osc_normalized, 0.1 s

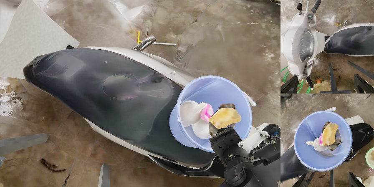R 379 -411 1219, 44 -12 -89, -42 -90 -8, 66. L 275 271 1321, 48 -1 -87, -3 -100 -1, 93. Camera 280 -104 1853, 16 -6 -99, 44 -89 13

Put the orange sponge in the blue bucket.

[-0.002, -0.001, -0.002, 0.000, 0.000, 0.000, -0.43, 0.000, 0.000, 0.000, 0.000, 0.000, 0.000, -1.00]
